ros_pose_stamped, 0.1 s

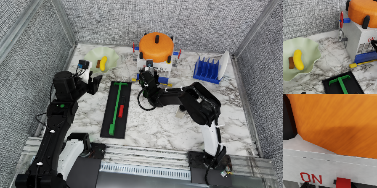R 444 25 138, 98 6 -20, 6 -100 0, 44. L 287 265 256, 89 -31 -33, -33 -95 0, 49. Camera -161 22 871, 51 3 -86, 9 -100 1
right_pose: {position: {x: 0.4445, y: 0.0246, z: 0.1381}, orientation: {x: -0.773, y: -0.023, z: -0.634, w: 0.020}}
right_gripper: {position: 0.0435}
left_pose: {position: {x: 0.2873, y: 0.2652, z: 0.2558}, orientation: {x: 0.805, y: -0.136, z: 0.570, w: 0.094}}
left_gripper: {position: 0.0494}

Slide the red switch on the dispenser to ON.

right_pose: {position: {x: 0.4435, y: 0.0265, z: 0.1362}, orientation: {x: -0.775, y: -0.035, z: -0.630, w: 0.029}}
right_gripper: {position: 0.0442}
left_pose: {position: {x: 0.2872, y: 0.2632, z: 0.2493}, orientation: {x: 0.806, y: -0.143, z: 0.565, w: 0.101}}
left_gripper: {position: 0.0498}
